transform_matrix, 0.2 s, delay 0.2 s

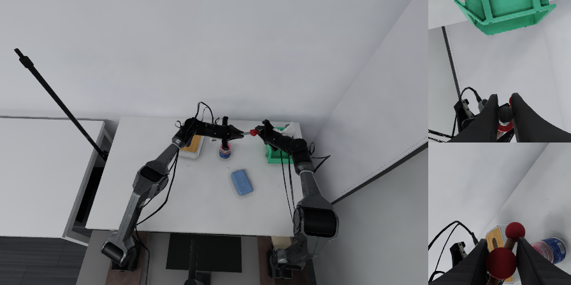R 466 -212 236, 72 46 -53, -35 -42 -84, 23. L 470 -135 196, 9 -95 -31, 98 3 19, 11. Camera -87 -33 1006, 53 1 -85, 4 -100 2
right matrix: 0.604 -0.349 0.716 0.466 -0.784 -0.419 0.457 -0.212 0.141 -0.838 -0.527 0.236; gripper: 0.023
left matrix: 0.171 0.981 0.090 0.470 0.320 0.031 -0.947 -0.135 -0.932 0.191 -0.308 0.196; gripper: 0.011

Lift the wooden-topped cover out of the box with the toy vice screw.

right matrix: 0.604 -0.350 0.716 0.466 -0.785 -0.418 0.457 -0.212 0.140 -0.838 -0.527 0.236; gripper: 0.056
left matrix: 0.179 0.980 0.092 0.470 0.311 0.033 -0.950 -0.134 -0.933 0.198 -0.299 0.199; gripper: 0.001
